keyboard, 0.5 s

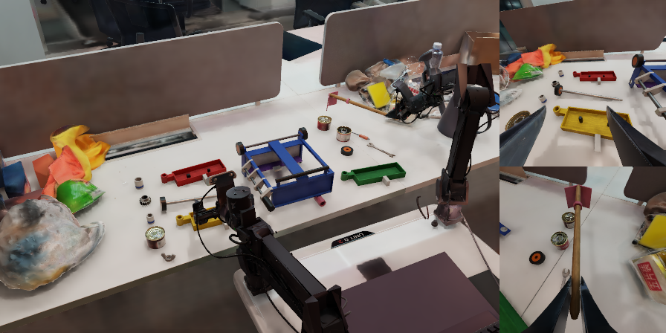R 496 808 1384, -59 66 46, 62 2 78, 12. L -105 810 940, -51 24 83, 86 6 51, 88. Camera 930, 0 60 80, 100 0 0

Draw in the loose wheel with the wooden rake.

R> d50 f32 w3 i3 e6 j3 x12
